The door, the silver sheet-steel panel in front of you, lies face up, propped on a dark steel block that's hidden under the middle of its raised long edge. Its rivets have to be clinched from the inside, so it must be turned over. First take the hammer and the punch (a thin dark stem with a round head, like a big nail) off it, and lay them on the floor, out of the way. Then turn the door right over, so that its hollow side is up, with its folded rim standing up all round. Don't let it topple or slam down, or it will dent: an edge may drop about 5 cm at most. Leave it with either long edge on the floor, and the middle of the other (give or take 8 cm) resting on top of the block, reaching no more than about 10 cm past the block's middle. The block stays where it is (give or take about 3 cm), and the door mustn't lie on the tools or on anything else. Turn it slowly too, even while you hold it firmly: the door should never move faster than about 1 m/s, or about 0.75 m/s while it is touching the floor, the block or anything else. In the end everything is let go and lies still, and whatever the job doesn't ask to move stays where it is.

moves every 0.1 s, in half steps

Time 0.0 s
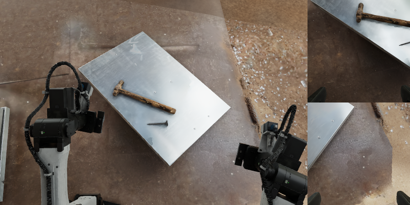C566 R584693288510590543597500476094 L450690321512587548598498480094

R480510513497486497460 L507512513497490497460
R461522526496472493460 L512522526494480493460
R445532536495460489460 L517532539493472489467
R442534542495454487472 L520534551495466489487
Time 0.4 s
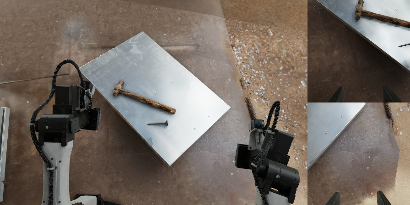C566 R576697291505591541599499489039 L452694323512589544599494486046

R447530543496454484482 L517530554497462488493
R449528547498454484495 L517526554497460488500
R449534547496452482500 L515526554497458488500
R448534547496452482500 L517528554497458488500
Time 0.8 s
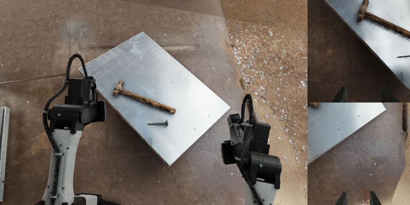C566 R568701296501592540599494511028 L455699329510591541599489500042

R448534547498452482500 L517528554497458488500
R448534547498452484500 L516528552497458488500
R448534547498452484500 L516530552497458488500
R446534548496452484500 L519528553497458488500
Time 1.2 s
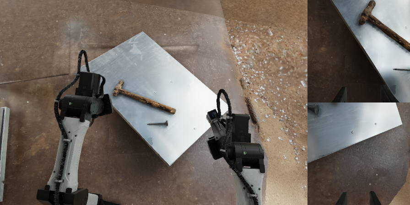C566 R557707303496593537592489538028 L458706336507593537597484520042

R444536548496450484500 L519526553499460488500
R443534546496450484500 L519522555499460488500
R444530548498450484500 L519518555502460489500
R444524548500450484500 L520514557502458489500
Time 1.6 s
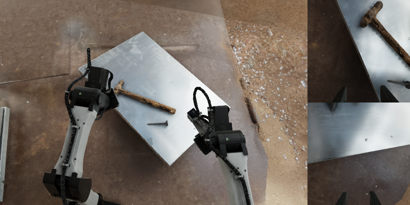C566 R548715308494595530579487560028 L461713342506594533591481538042

R443518553503450485500 L522514557502460489500
R441516555505450486500 L520514557502458489500
R441516553503450487500 L521516555502460489500
R440518551501448485500 L521518553500460490500
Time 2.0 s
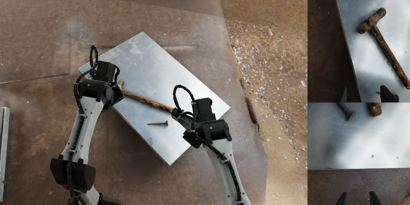C566 R540720314492596526564484575028 L463717349505595530583479552042

R440520551501448485500 L521518553500460490500
R439522547501448485500 L521520553500460490500
R441524545499448486500 L520522551498460490500
R439524545499448486500 L522522550498460490500
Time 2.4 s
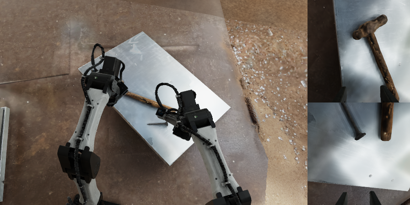C566 R529725322491597523539482590028 L467723357505596528570477567042

R440526543497448486500 L522522550498460490500
R441530537494448485500 L523526546495460489500
R447530527492450485500 L522524540493462489500
R453528519490456486500 L520522532492466492500
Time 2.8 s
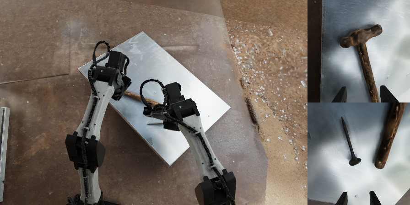C566 R519729331491597522516480597028 L470728365506596528556474579042

R463524509490462486500 L517520521492472492500
R480514501491472488500 L514514505491480496500
R485514495489476490500 L512512497489484496500
R486514495489480490500 L512512497491486496500
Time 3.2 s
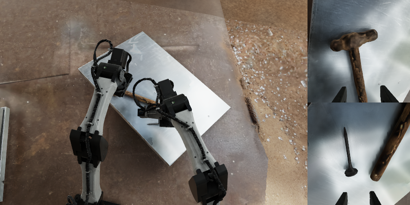C566 R515731333491598520504481598028 L471730369506596528548473583042

R485516497489480490500 L512514497491486496500
R484520493489482490500 L511516495489488496500
R484518492489482490500 L512516497489488496500
R486516491490484492500 L514514497489490496500
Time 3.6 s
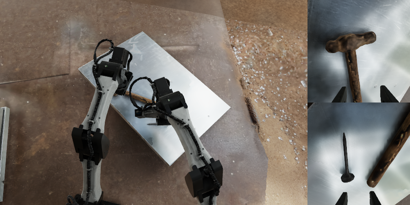C566 R512733335492598518496482598028 L471731371506596528542472586042

R486514495492484492500 L513514493489490496500
R490516492490486492500 L512512491489492496500
R495514489490490492500 L511510487489494498500
R498512484490492494500 L511508485489496498500
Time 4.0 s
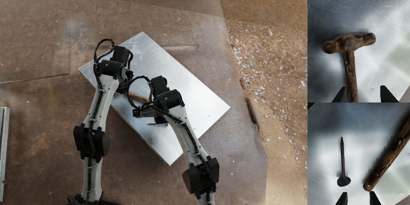C566 R511733337492598518491482598028 L472732372506596527539473588042

R500510484490494494500 L510508483489498498500
R500510484492494494500 L510508483491498498500
R501508485493496496500 L508508484491498498500
R499510488493496496500 L509508486492500500500
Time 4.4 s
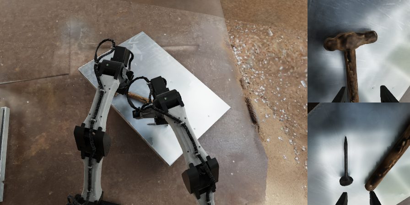C566 R511734336493598516490483598028 L472732372506596526538474588042

R500508492495498497500 L505506488494500499500
R501506496 L503504493
hold
hold
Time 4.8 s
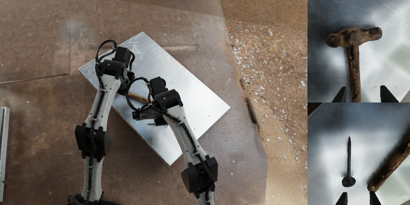C566 R511735335494599514488486598028 L473733370506597523538476589042

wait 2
R497524495491508498500 L493524504494498501500
R495542489485514497500 L487544505488496503500
R493554487483518496500 L485556508484496504500
R495554489487516497500 L487556505488496503500
R497542495491512498500 L488542503494496501500
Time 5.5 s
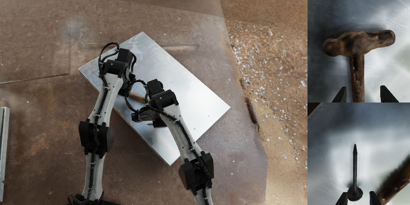C566 R510742333497600506492494600028 L473742370504599515539484591042

R499534496496510499500 L488528503
R499532502500508500500 L488518509
R499534502500506500500 L490506519510498498500
R496528507502506501500 L491500521512498497500
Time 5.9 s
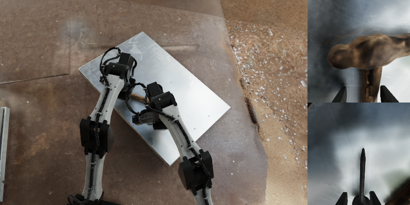C566 R511747331499600503494497600028 L473748368503599510538489592042

R495518512505506503500 L491496521512498497500
R494520510505506503500 L490496519512498497500
R496518507503506503500 L490496519512498497500
R496512507503506503500 L490496519512498497500
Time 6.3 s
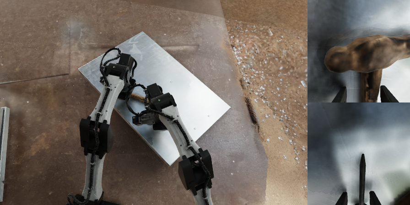C566 R510750331499600503495497600028 L473749368503599511538488592042

R496504509505506503500 L490496519510498498500
R496504507504506501500 L490496519510498498500
R497504505 L490496519510498498500
R497504505 L490496519510498498500
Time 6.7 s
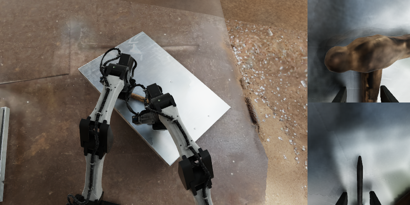C566 R510750332499600504496496600028 L473748368504599512538488592042

R497502505 L490496519510498498500
L492496518508498500500
L492496516508498500500
L491496514507498503500
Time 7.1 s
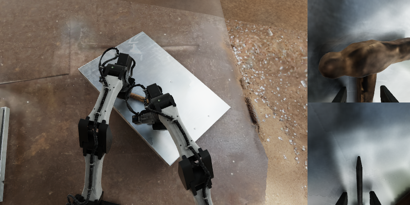C566 R510750332499600504497496600028 L472748370505599514537485592042

L495498503
L495498503
L494498501
L494498501
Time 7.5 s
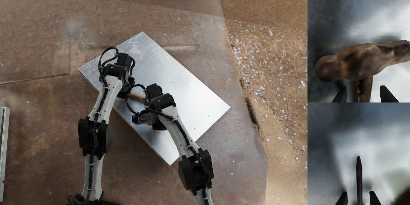C566 R510750332499600504498496600028 L472748371505599516537483591042

L497498495
L497498495
L499498494
L499498494
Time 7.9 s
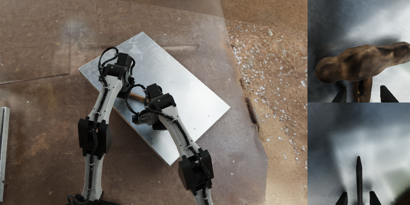C566 R510750332499600504498496600028 L472748371504599517537483591042

L499498494
L501498494
L501498496
R498500500500498502472 L501498496498500500460
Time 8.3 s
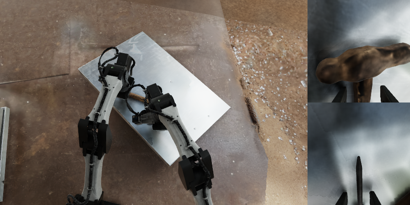C566 R510750332499600504497496600019 L471748371503599517537483591031

R499500502500498502472 L503498495498500499460
R500498502500498502489 L503498497498502499480
R502498501500498500495 L503498497500500498480
R502498501500500500495 L503498497500500498480
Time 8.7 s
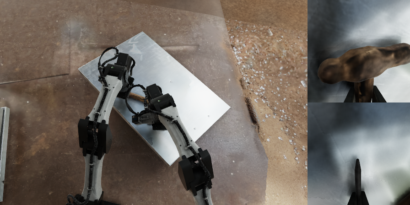C566 R510751332499600505497495600005 L471748371503599516537484591021

R502498501500500500495 L503498497
R503498497 L503498497
R505498495 L503498497
R504498493 L503498497
R505498495 L503498497
R504498493
R504498493
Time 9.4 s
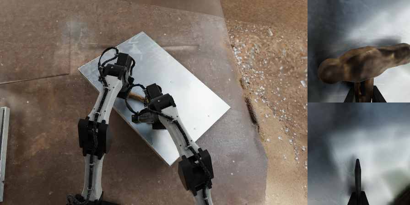C566 R509750333498600506497494600005 L471748371503599516537484591021

R505498495
R503498495
R501498498
hold
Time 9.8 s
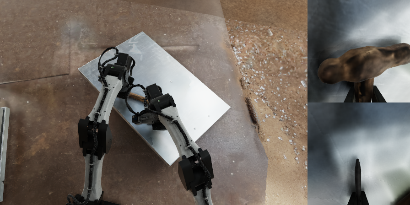C566 R510751332499600505497495600005 L471748371503599516537484591021

hold
R500460502506500492495 L502462500504500493490
R500422502513500487495 L502426500511500485490
R519400491516506482495 L486398493516494482490
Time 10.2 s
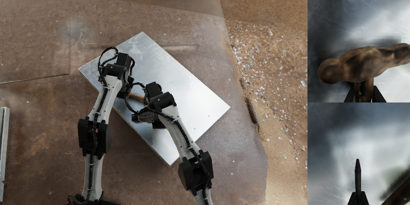C566 R510746333500600506497494600005 L472748371504599516537484592021

R535400473515514478495 L469368489522488478490
R556432452508522482495 L443376485525478484490
R568442447510528489495 L424404481524472490490
R567456451511528495495 L426444483519472493490
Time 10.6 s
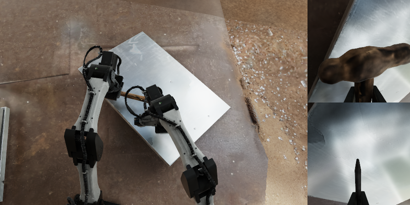C566 R517738324511599506502494600005 L462734363510598518525480595021

R565470464514532499495 L431468494518472496490
R570482475516536500495 L434474507520472497490
R576488474517538502495 L433470512525472500490
R576486472519538502495 L427460511527470502490
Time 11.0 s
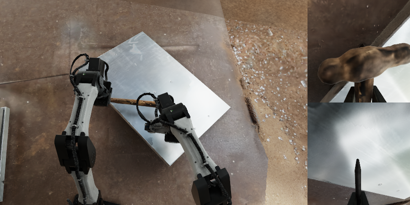C566 R526738317514599503514495599005 L453737357508598515512484598021

R574482472521538503495 L422454510529470501490
R574482472521538501495 L418456511528470504490
R575486470519538502495 L416460510526468506490
R577490467516538500495 L415466508524468507490
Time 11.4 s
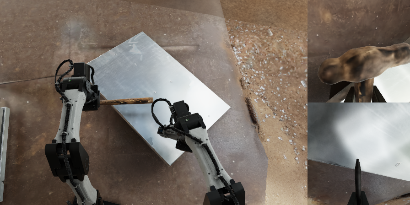C566 R539738307515599502532493595005 L440735352506598518494482598021

R576494466516538500495 L415468506525470509490
R576494466516536500495 L413468504525470510490
R576494464516536500495 L409466505523470511490
R576494466516536498495 L407466506524468513490
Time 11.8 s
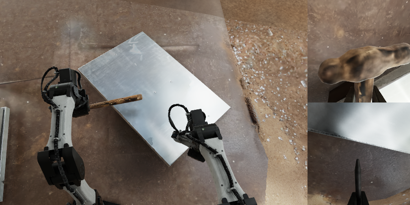C566 R551739299515599501547492588005 L429736347504598519478482596021

R576496464516536498495 L405466506522468513490
R575498462516536496495 L405470500520468514490
R577498459514536497495 L405470500520470516490
R579498461514534497495 L404470496520470516490
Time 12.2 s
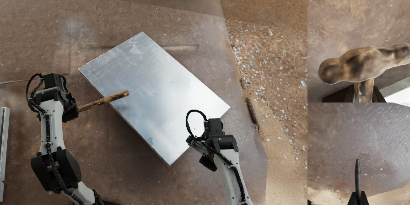C566 R563740290515599499562491578005 L417736342500598519463482591021

R579500461514534497495 L403470496520470516490
R578502457513532495495 L401468499518470516490
R576502457511532495495 L399470497519470518490
R576502457511530495495 L401470497517470519490
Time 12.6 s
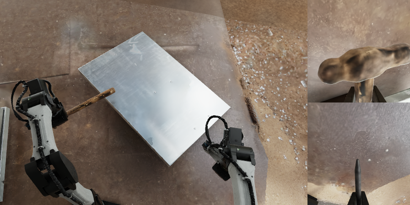C566 R575741281515599497575491565005 L405736337497598519449482584021

R579502459511528495495 L400470495517470519490
R578504457511528493495 L398474493515468519490
R578504457509526494495 L398478493515468519490
R576504455509526494495 L396482494515470519490
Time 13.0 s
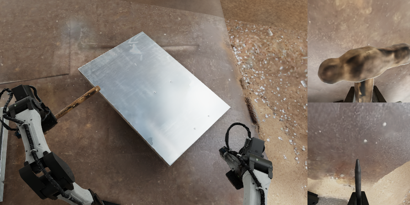C566 R587742273514599494586490551005 L394736331493598519436481575021

R578508455509524494495 L403502498513472520490
R576512455509524494495 L408522501513476520490
R574514458508522492495 L417538503510478518490
R569528463508520492495 L431554510508484517490
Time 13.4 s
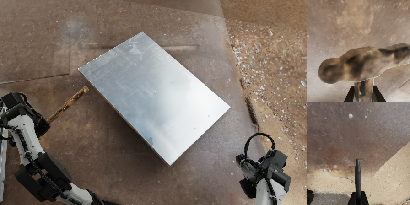C566 R597744265514599492592490538005 L386739327490598519428480567021

R566540466508520492495 L439562519509490519490
R559546472508518492495 L447566527509494519490
R546564487507512494495 L451574528509496519490
R534574498507506494495 L452570530510496518490
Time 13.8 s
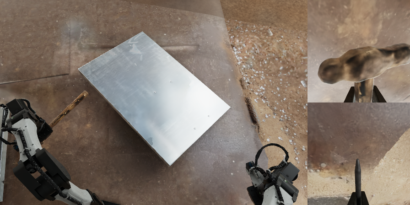C566 R605750258514599492596489527005 L385750326490598517426481564021

R526576504507502494495 L452564530511496520490
R525550509508502492495 L452540530511496520490
R524540513510502489495 L452532530511498520490
R522536513508502490495 L454526530511498520490
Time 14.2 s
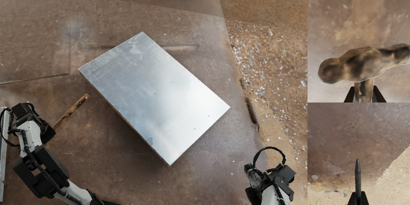C566 R606759258514599492596489527005 L384759326488598519426479564021

R514540509506502492495 L455530525509498519490
R512538505505502495495 L458532522506498517490
R512530507507502494495 L459528520506498515490
R512526507507502494495 L459524520506498517490
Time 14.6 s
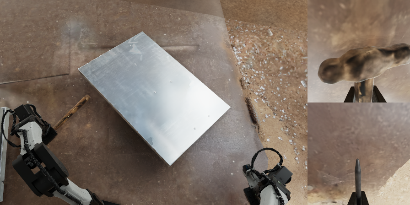C566 R606764258514599492596488527005 L384764327488597519426478564021

R512526505505502495495 L459520520506498517490
R509528504505502495495 L459520520506498517490
R509528502503502495495 L461522519506498515490
R509522502503502495495 L461518517506498515490
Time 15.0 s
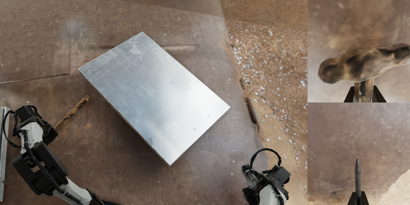C566 R606767258514599492596488527005 L384766327488597520426478564021

R509514502505502495495 L463512517506498515490
R507510503505502495495 L463508517506498515490
R507508503505502497495 L463504517506498515490
R507506503 L463504517506498515490
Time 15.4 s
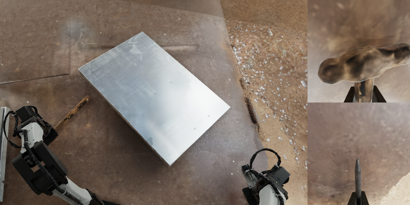C566 R607768258515599492595488527005 L383767327487597520426477563021

R506506501 L463504517506498515490
R504506501 L467504516505498513490
R502504501 L475500514505500511490
L482496512504500509490
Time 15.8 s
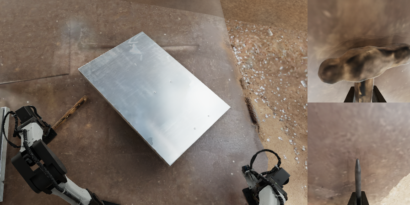C566 R607769258516599493596487526005 L380768328484597520426474562021

L490494509503500505490
L495496505
L499496502
hold
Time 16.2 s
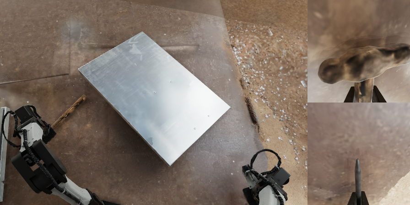C566 R608769258516598494595486526005 L379768329481596522427472562021

hold
R498498499500500500540 L500498502500502500534
R498498500500500500540 L500498502500502500534
R498498500500500500537 L500498502500502500528
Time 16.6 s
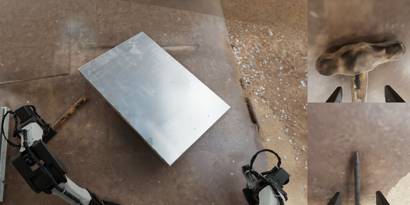C566 R608769258516598494595486526046 L378767330480595523427470561054

R500498500500500500511 L503500497
R500498500500500500506 L505500495
L505500495
L505500495
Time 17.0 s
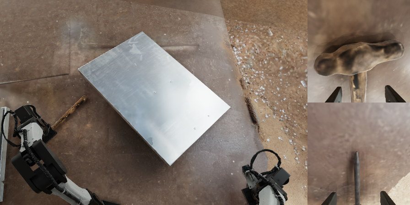C566 R608769258516598494595486526054 L378767330480595523427470562054

L505500495
R503456520512500497500 L503462497
R505412538523502494500 L500422500
R502372551533500490500 L508392508501506498500
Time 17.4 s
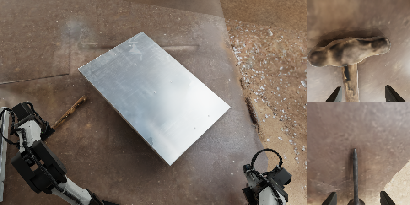C566 R608763260518598499595482525054 L376761332479595524428469562054

R498350560538498489500 L523380509506512499500
R479374558533494492500 L539412509507518496500
R462404558523488494500 L550450513506522492500
R457424560518484496500 L556478522508526490500
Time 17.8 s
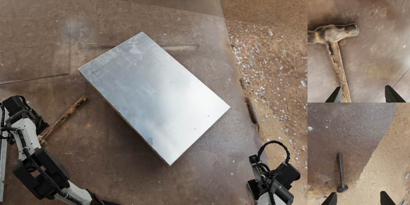C566 R607745269526595516592470526054 L377748334478593529432464564054

R459438569514480490500 L561492533510532491500
R464444581517478484500 L561490541515534494500
R468452582516480482500 L557492540517532494500
R472458583515482478500 L555494542519530495500
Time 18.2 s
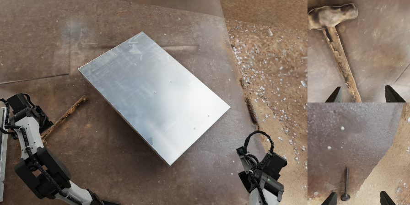C566 R599741277525594523587468536054 L382748338483593533439464571054

R478456589518484473500 L551494543522530499500
R479456595520484471500 L552494545524532498500
R476456596522484470500 L550490548527532500500
R474458597524486472500 L548486548527532500500
